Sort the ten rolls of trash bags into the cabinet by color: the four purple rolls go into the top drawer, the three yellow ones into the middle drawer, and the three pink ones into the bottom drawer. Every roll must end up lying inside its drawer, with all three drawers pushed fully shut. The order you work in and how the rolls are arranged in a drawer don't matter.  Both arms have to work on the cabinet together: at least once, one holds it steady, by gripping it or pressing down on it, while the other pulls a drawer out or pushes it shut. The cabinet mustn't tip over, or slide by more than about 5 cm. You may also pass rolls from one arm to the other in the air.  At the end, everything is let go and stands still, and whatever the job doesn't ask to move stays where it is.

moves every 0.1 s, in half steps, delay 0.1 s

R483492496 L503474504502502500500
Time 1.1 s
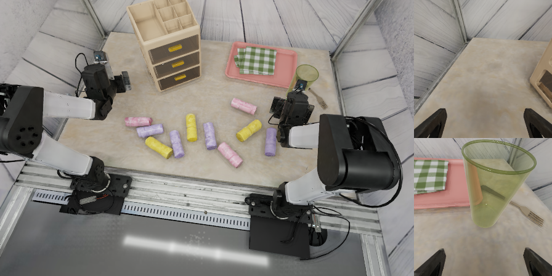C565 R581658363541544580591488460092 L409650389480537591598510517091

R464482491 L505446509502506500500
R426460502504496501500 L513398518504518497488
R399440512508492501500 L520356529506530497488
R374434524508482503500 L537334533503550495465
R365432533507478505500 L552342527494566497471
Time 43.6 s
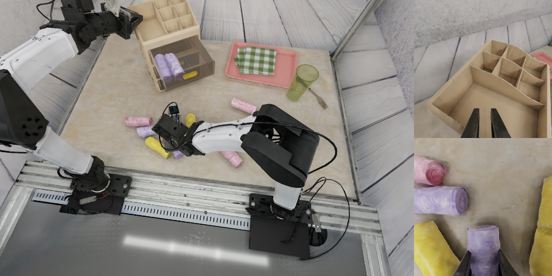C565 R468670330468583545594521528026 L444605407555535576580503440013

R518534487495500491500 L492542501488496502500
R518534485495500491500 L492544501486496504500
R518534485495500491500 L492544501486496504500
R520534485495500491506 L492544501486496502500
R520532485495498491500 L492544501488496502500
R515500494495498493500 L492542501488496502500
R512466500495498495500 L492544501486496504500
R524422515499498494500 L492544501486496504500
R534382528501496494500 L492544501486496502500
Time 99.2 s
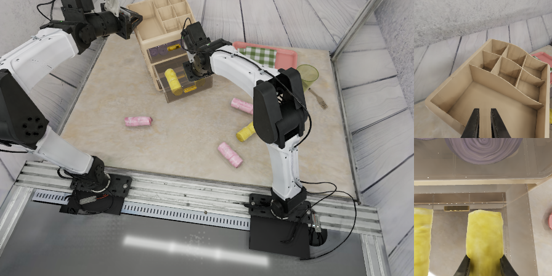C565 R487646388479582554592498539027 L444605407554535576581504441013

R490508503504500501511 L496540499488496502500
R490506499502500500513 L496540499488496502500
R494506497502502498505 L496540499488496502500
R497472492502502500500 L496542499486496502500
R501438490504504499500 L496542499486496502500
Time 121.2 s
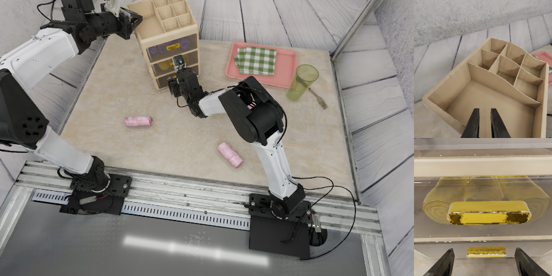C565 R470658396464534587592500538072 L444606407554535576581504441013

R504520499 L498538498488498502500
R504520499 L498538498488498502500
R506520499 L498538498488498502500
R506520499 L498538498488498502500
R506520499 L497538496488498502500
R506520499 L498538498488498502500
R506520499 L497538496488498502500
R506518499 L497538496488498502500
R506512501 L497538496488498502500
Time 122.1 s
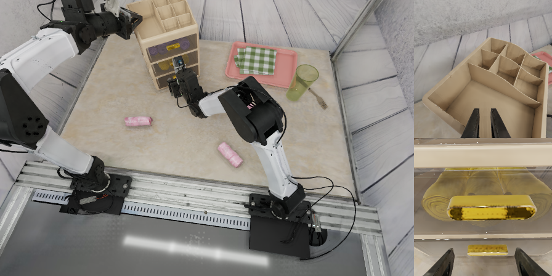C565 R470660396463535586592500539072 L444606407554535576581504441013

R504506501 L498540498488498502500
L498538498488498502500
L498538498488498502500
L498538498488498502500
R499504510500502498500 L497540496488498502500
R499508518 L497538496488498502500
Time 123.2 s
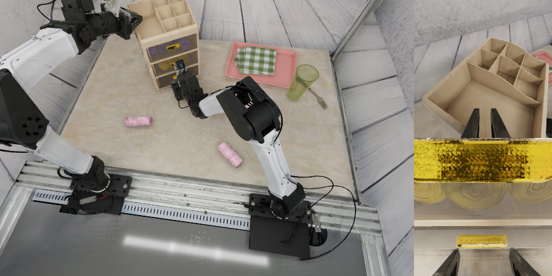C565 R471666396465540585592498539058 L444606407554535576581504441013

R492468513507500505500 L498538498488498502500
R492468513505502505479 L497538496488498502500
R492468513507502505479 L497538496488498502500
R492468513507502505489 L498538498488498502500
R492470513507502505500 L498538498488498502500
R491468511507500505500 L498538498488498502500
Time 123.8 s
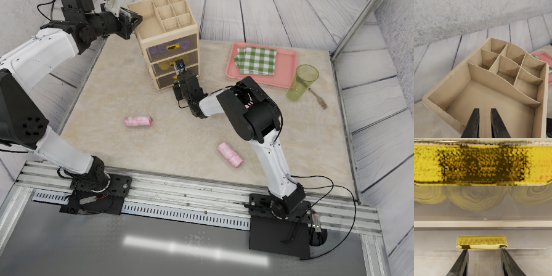C565 R471666396465540585592498539038 L444606407554535576581504441013

R489470512505500505500 L498538498488498502500
R489470512505500505500 L498538498488498502500
R491468511507500505500 L498538498488498502500
R500468486507500505500 L498538498488498502500
R511468460507500507500 L498538498488498502500
R527466421507500507500 L498538498488498502500
R537440402512502511500 L497538496488498502500
R530410399519502518500 L498538498488498502500
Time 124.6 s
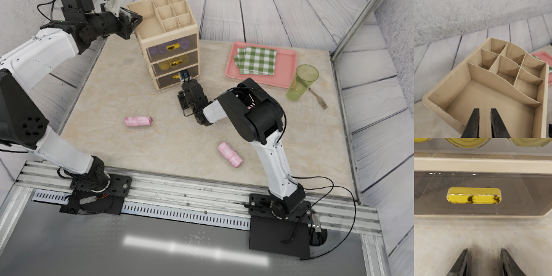C565 R477673387467547582592496539038 L444606407554535576581504441013

R527406401521502519500 L497538496488498502500
R522414426521504519500 L497538496488498502500
R521424445519506518500 L497538496488498502500
R512430468517506518500 L497538496488498502500
R507434479516506516500 L498538498488498502500
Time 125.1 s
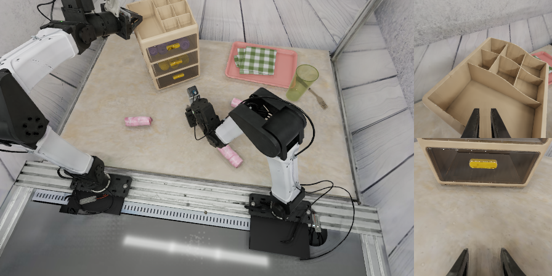C565 R485669366464544582591496541038 L444606407554535576581504441013

R497436494514506516508 L498538498488498502500
R494440501514506514508 L498538498488498502500
R491444507512506514505 L498538498488498502500
R493446507512506512500 L498538498488498502500
R493448507512504512500 L498538498488498502500
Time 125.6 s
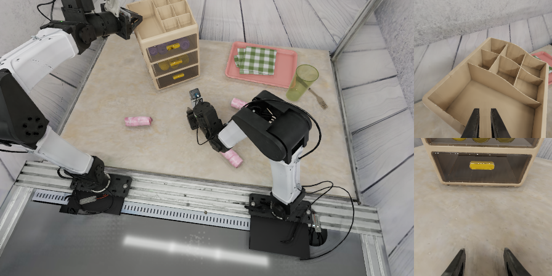C565 R486668364465543583591497540045 L444606407554535576581504441013

R491448505512504512500 L497538496488498502500
R491448505512504512523 L498538498488498502500
R493450505512504511523 L498538498488498502500
R493450505510504511512 L498538498488498502500
R493450505510504511500 L497538496488498502500
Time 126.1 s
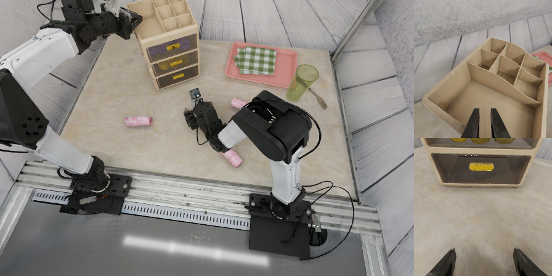C565 R486667364465542584592497540068 L444606407554535576581504441013

R493450505510504511500 L497538496488498502500
R493452505510504511500 L498538498488498502500
R503456490505498509500 L498538498488498502500
R515466474499492504500 L498538498488498502500
R551460461490482499500 L498538498488498502500
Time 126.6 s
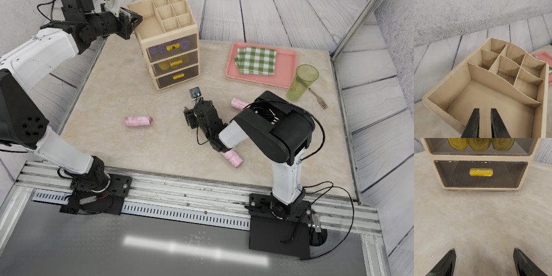C565 R487664363464541584592498540068 L444606407554535576581504441013

R577450457485472494500 L498538498488498502500
R599424474483462492500 L498538498488498502500
R597412484480452489500 L498538498488498502500
R592444481473440482495 L498538498488498502500
R589482469464432475495 L498538498488498502500
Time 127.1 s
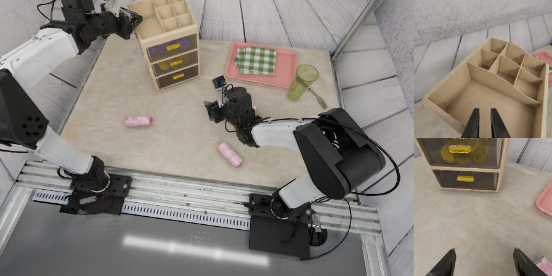C565 R510647362455547575585498552066 L444606407554535576581504441013

R586520468457428470495 L498538498488498502500
R586540466455428470500 L498538498488498502500
R583546472460430471500 L498538498488498502500
R585550476462432473500 L497538496488498502500
R567554476469442480500 L498538498488498502500
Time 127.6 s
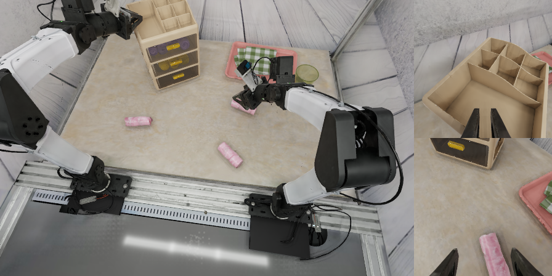C565 R531650367448569551567497574062 L444606407554535576581504441013

R550552479478450487500 L498538498488498502500
R517544477485462492500 L498538498488498502500
R494532487493472495500 L497538496488498502500
R484510486496482501500 L497538496488498502500
R486496488496490503500 L498538498488498502500
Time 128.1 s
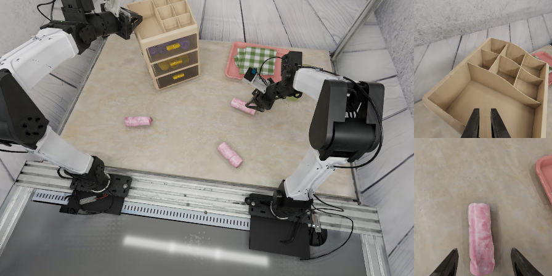C565 R541660367448579531549499587062 L444606407554535576581504441013

R488494488494494503500 L498538498488498502500
R488494489495494505500 L498538498488498502500
R489492491497494505500 L498538498488498502500
R489492491497496505500 L498538498488498502500
R489492493497496505500 L497538496488498502500
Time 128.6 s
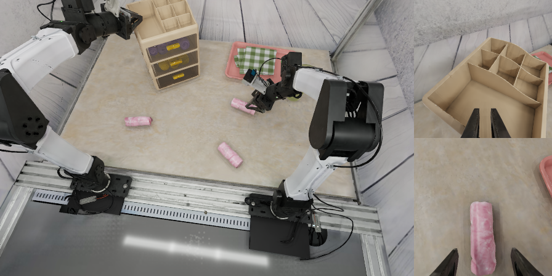C565 R541660366447580530548499588062 L444606407554535576581504441013

R489492493497496505500 L498538498488498502500
R489492493497496505500 L498538498488498502500
R489492493497496505500 L497540496488498502500
R489492493497496505500 L497538496488498502500
R489492495497496505500 L498538498488498502500
R490492497 L498538498488498502500
R492494499 L497538496488498502500
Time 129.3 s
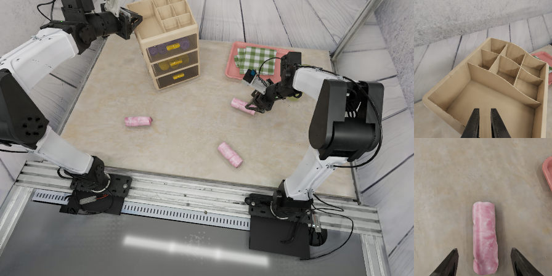C565 R541660365447580528547500588062 L444606407554535576581504441013

R494498499 L498538498488498502500
R494498499 L498538498488498502500
R496498499 L498538498488498502500
R496498501 L497538496488498502500
R496498501 L497538496488498502500
R496498501 L498538498488498502500
R496496501 L497538496488498502500
R496498501 L497538496488498502500
R496498501 L498538498488498502500
L498538498488498502500
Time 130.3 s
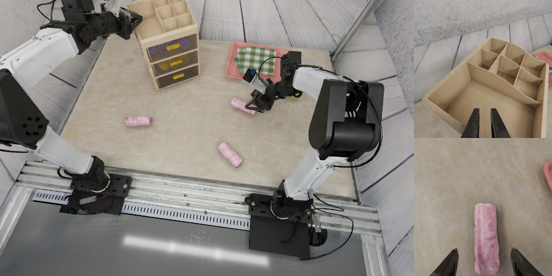C565 R540659365446580528547501588062 L444606407554535576581504441013

L497538496488498502500
L497538496488498502500
L498538498488498502500
R477502507500500500500 L498538498488498502500
R460506514502502498500 L498538498488498502500
R416508518507516505500 L498538498488498502500
R388510522510532513500 L498538498488498502500
R371506532517552524510 L497538496488498502500
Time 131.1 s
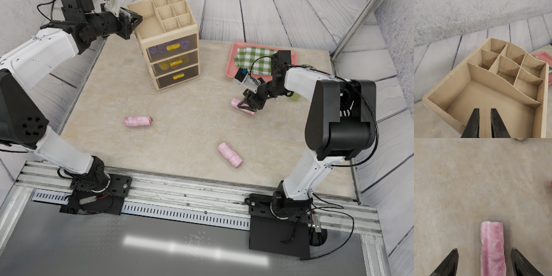C565 R527661365443578527546502589062 L444606407554535576581504441013

R368482553526568531510 L497538496488498502500
R370460583543582536513 L498538498488498502500
R368450599552592541508 L498538498488498502500
R360442608561594548509 L498538498488498502500
R357442615566596551506 L497538496488498502500
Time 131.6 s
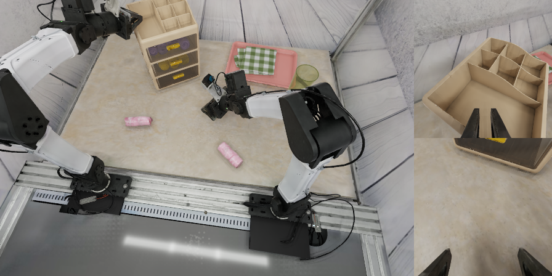C565 R493664368446563556571499570081 L444606407554535576581504441013

R390450622557584545500 L497538496488498502500
R420436634552572539500 L498538498488498502500
R470428633541556531500 L498538498488498502500
R504442617527542520500 L498538498488498502500
R514464589516528512500 L498538498488498502500
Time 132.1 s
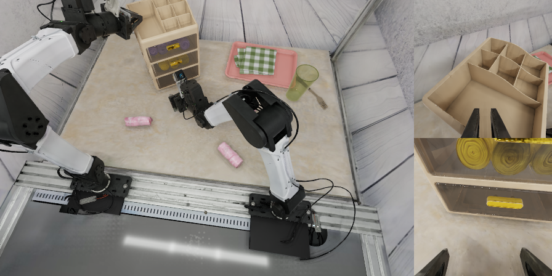C565 R470663385458541581588499547084 L444606407554535576581504441013

R515482577509520507500 L497538496488498502500
R515494563505516503500 L497538496488498502500
R513500551502514502500 L498538498488498502500
R510498531502512502500 L498538498488498502500
R506494517504510501500 L498538498488498502500
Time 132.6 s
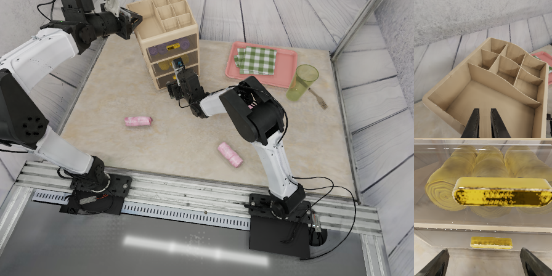C565 R469662394460538583590499544084 L444606407554535576581504441013

R510494511505510503500 L497538496488498502500
R512494511505510503500 L498538498488498502500
R514492514506512503500 L498538498488498502500
R516492514506512503500 L498538498488498502500
R516492514506512503500 L498538498488498502500
R516492514506512503500 L497538496488498502500
R516492514506512503500 L497538496488498502500
R516492514506512503500 L498538498488498502500
R514492514505510503500 L498538498488498502500
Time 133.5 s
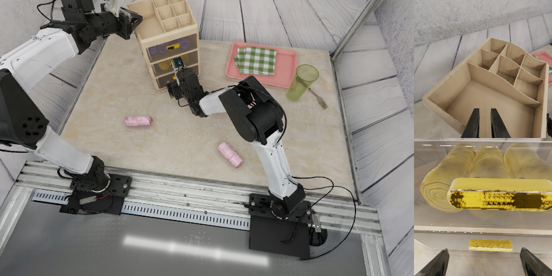C565 R469662395462539584591499542084 L444606407554535576581504441013

R510492511505508503500 L497538496488498502500
R505492507505504503500 L498538498488498502500
R501492506505502503500 L498538498488498502500
R501492504 L498538498488498502500
R501494504 L497538496488498502500
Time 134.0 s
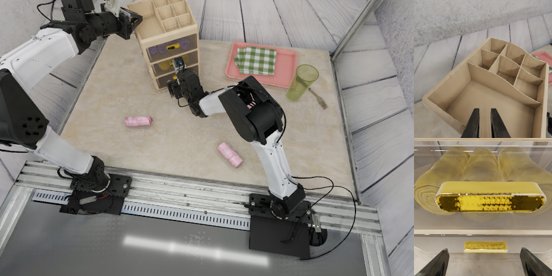C565 R470662396463538585592499540084 L444606407554535576581504441013

R501494504 L497538496488498502500
R503494504 L498538498488498502500
R500494502 L497538496488498502500
R500496502 L497538496488498502500
R500496502 L498538498488498502500
R503496504 L498538498488498502500
R503496504 L497538496488498502500
R503496504 L498538498488498502500
R500496502 L498538498488498502500
R500496502 L498538498488498502500
R500496502 L497538496488498502500
R502498512500504502486 L497538496488498502500
R503500520500504502486 L498538498488498502500
R501500518500504502492 L498538498488498502500
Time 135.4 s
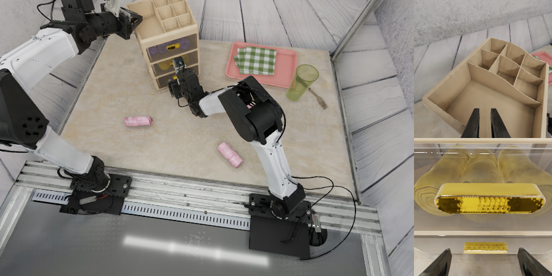C565 R469662397463537585592499540071 L444606407554535576581504441013

R504500512 L497538496488498502500
R507500507498504500492 L497538496488498502500
R507500507500502500492 L498538498488498502500
R507500505500502500495 L498538498488498502500
R505500505 L498538498488498502500
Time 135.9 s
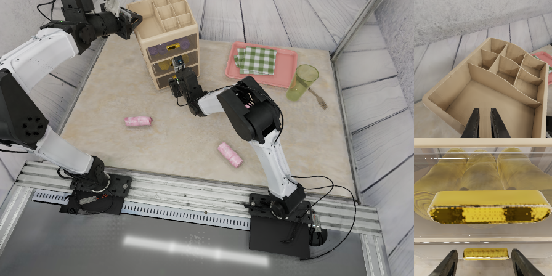C565 R469662397464537586592500539063 L444606407554535576581504441013

R505500505 L498538498488498502500
R505500505 L498538498488498502500
R505498505500502500475 L498538498488498502500
R505498505500502500475 L497538496488498502500
R505498505500502500487 L498538498488498502500
R505498505500500500491 L497538496488498502500
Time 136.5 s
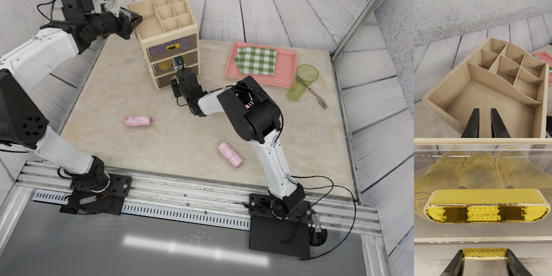C565 R469662398464537586592499539047 L444606407554535576581504441013

R505498505500500500491 L498538498488498502500
R503498504500500500491 L498538498488498502500
R500496502 L498538498488498502500
R498494500500498500490 L498538498488498502500
R498494502 L498538498488498502500
R498494502 L498538498488498502500
R498494500 L498538498488498502500
R498494500 L498538498488498502500
R498494502 L498538498488498502500
R498494502 L498538498488498502500
R498494500 L498538498488498502500
R498494500 L498538498488498502500
R498494500 L498538498488498502500
R498494502 L498538498488498502500
R498494502 L498538498488498502500
R498494500 L498538498488498502500
R498494500 L498538498488498502500
R498494500 L498538498488498502500
R498494500 L498538498488498502500
R498494502 L498538498488498502500
R498494500 L498538498488498502500
R507500475 L498538498488498502500
R517504449500496498490 L498538498488498502500
R538504410500500498490 L498538498488498502500
R554502381 L498538498488498502500
R561500372498502500490 L498538498488498502500
R561500376 L498538498488498502500
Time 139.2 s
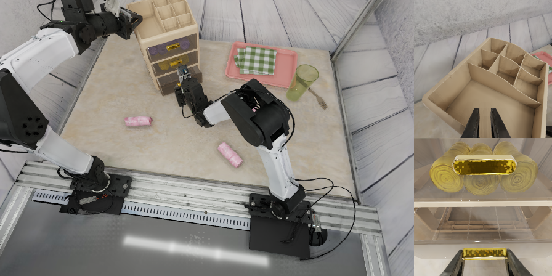C565 R476662382464536586592499539047 L444606407554535576581504441013

R552498396 L498538498488498502500
R543496415 L498538498488498502500
R530496439 L498538498488498502500
R524496452 L497538496488498502500
R518496469500502500514 L497538496488498502500
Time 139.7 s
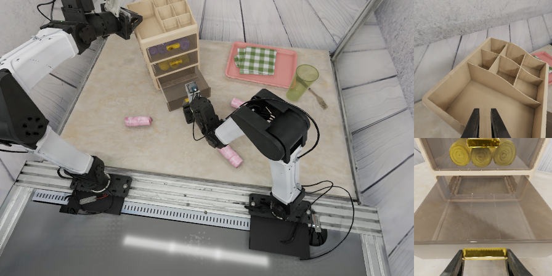C565 R483662367464536586592499539047 L444606407554535576581504441013

R513496478 L498538498488498502500
R512494484500502500496 L496538499488498502500
R511488488500502502486 L496538499488498502500
R509488489500502502492 L498538498488498502500
R511488488 L496538499488498502500
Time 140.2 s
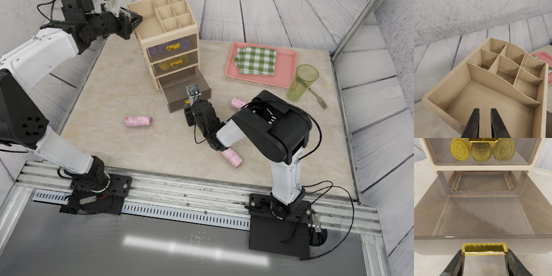C565 R484663366464537586592499539047 L444606407554535576581504441013

R511488488 L496538499488498502500
R511488490 L496538499488498502500
R511488488500502502521 L496538499488498502500
R509488489500502502521 L498538498488498502500
R509488489500502502512 L496538499488498502500
R509488489 L496538499488498502500
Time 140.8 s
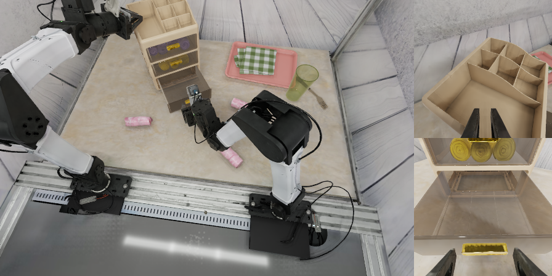C565 R484663366464537586592499539068 L444606407554535576581504441013

R509488489 L498538498488498502500
R509488489 L498538498488498502500
R520490473498498498500 L496538499488498502500
R531494459493492495500 L496538499488498502500
R564480451487482492500 L496538499488498502500
R586466452480470489500 L496538499488498502500
R606442467478460487500 L496538499488498502500
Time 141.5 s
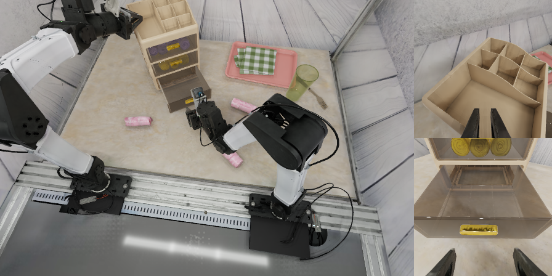C565 R493659360462543582590500543068 L444606407554535576581504441013

R602430476476448485500 L496538499488498502500
R593464469469438478495 L496538499488498502500
R587502460460430471495 L496538499488498502500
R585538460455426466495 L496538499488498502500
R587556458451426466500 L498538498488498502500
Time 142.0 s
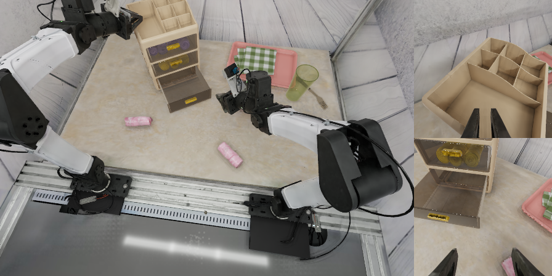C565 R520645365452556567580496560063 L444606407554535576581504441013

R586562464455426470500 L496538499488498502500
R586568464458430472500 L496538499488498502500
R566570465465440479500 L496538499488498502500
R546568465472448486500 L498538498488498502500
R512558468481460493500 L498538498488498502500
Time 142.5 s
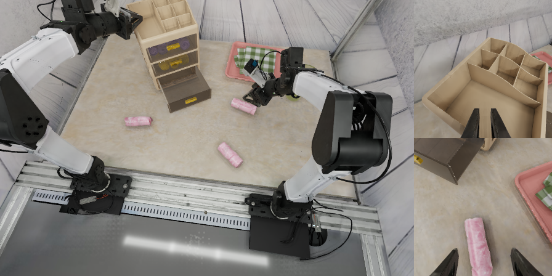C565 R541654369450577539558496581062 L444606407554535576581504441013

R491544479489470495500 L496538499488498502500
R481520476492478501500 L496538499488498502500
R483504478495486505500 L496538499488498502500
R485500480495490507500 L496538499488498502500
R483500480493492507500 L496538499488498502500
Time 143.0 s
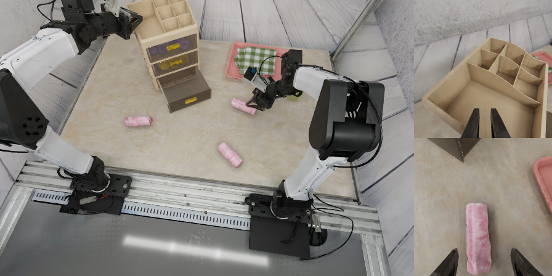C565 R542659367449580531549497587062 L444606407554535576581504441013

R483500482493494507500 L498538498488498502500
R485500482493494507500 L498538498488498502500
R486500484493494507500 L496538499488498502500
R484500484493494507500 L496538499488498502500
R484500484493494507500 L498538498488498502500
R484500484495494507500 L498538498488498502500
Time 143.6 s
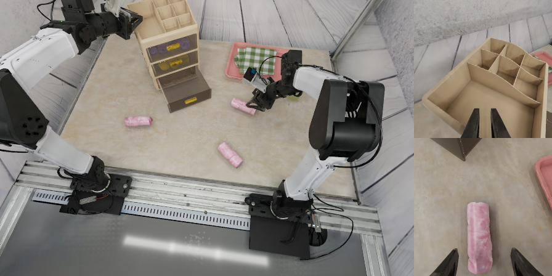C565 R542659367449580531549498587062 L444606407554535576581504441013

R484500484495494509500 L496538499488498502500
R484500486495494509500 L496538499488498502500
R484500486495494507500 L496538499488498502500
R484500486495494507500 L496538499488498502500
R484500486495494507500 L496538499488498502500
R484500486495494509500 L496538499488498502500
R484500486495494509500 L498538498488498502500
R486500486495494507500 L496538499488498502500
R488500486495494507500 L496538499488498502500
R488500486495496507500 L498538498488498502500
R488500488495496507500 L496538499488498502500
R488500488495496507500 L496538499488498502500
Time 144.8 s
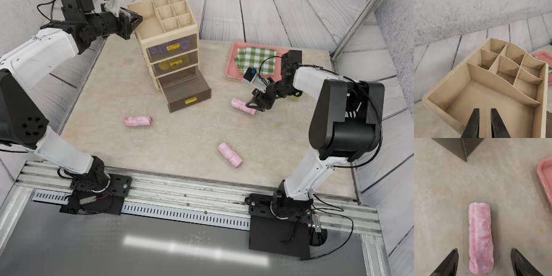C565 R541659367448580530548498588062 L444606407554535576581504441013

R488500488495496507500 L496538499488498502500
R488500488495496507500 L496538499488498502500
R488500488495496507500 L496538499488498502500
R488500488495496507500 L496538499488498502500
R488500489495496505500 L498538498488498502500
R493502493 L498538498488498502500
R495502497 L496538499488498502500
L496538499488498502500
